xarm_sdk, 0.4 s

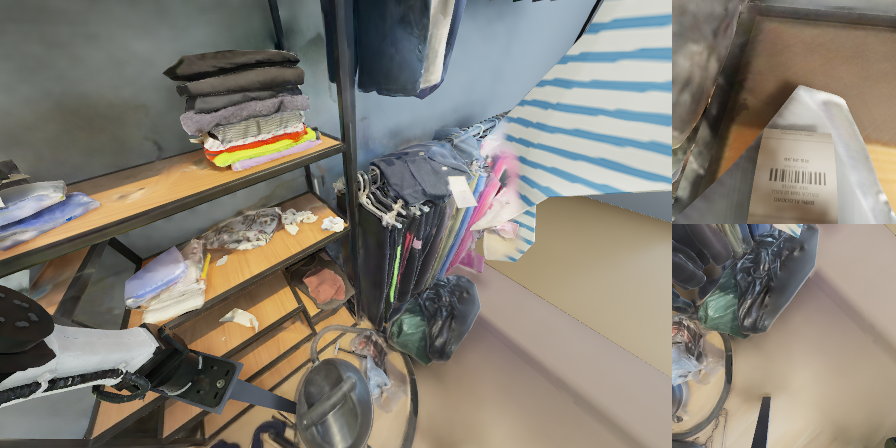R 271 -445 599, 47 0 -88, 1 -100 1, 94. L 133 632 685, 45 65 -61, 82 -57 0, 36. Camera -4 25 768, 71 23 -67, 21 -97 -11
right.set_servo_cartesian([271.5, -444.7, 598.7, 179.6, -28.3, 0.5])
right.set_gripper_position(849)
left.set_servo_cartesian([133.3, 632.3, 684.8, -179.6, -52.2, 54.6])
left.set_gripper_position(324)

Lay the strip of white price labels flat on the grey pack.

right.set_servo_cartesian([271.5, -444.7, 598.9, 179.6, -28.4, 0.5])
right.set_gripper_position(850)
left.set_servo_cartesian([136.1, 638.7, 671.5, -180.1, -49.8, 54.2])
left.set_gripper_position(314)
